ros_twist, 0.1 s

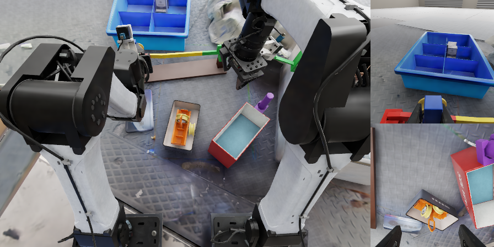R 390 -132 201, -5 10 -99, -90 -43 0, 66. L 516 161 182, 98 13 -17, 13 -99 0, 21. Camera 56 4 659, 39 0 -92, -1 -100 0

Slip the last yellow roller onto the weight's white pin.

right_twist: {linear: {x: 0.000, y: 0.000, z: 0.000}, angular: {x: 0.00, y: 0.00, z: 0.00}}
right_gripper: {position: 0.066}
left_twist: {linear: {x: 0.000, y: 0.000, z: 0.000}, angular: {x: 0.00, y: 0.05, z: 0.00}}
left_gripper: {position: 0.044}
